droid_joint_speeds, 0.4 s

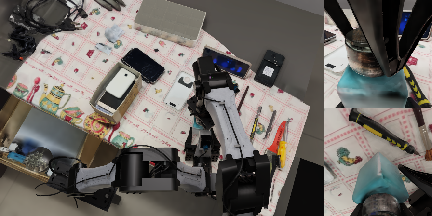R joints 31 113 93 -72 0 63, 317 -43 94, -2 -2 -100, -53 -85 3, 40. L joints -68 130 67 -16 -79 -79, 296 -53 32, 92 34 -18, 34 -94 0, 63. Camera 1 -38 1026, 31 13 -94, 38 -92 0

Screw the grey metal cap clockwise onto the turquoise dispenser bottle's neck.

[0.01, -0.03, 0.00, 0.01, 0.01, 0.01, 0.47, 0.00, 0.00, 0.00, 0.05, 0.00, 0.02, 0.16]
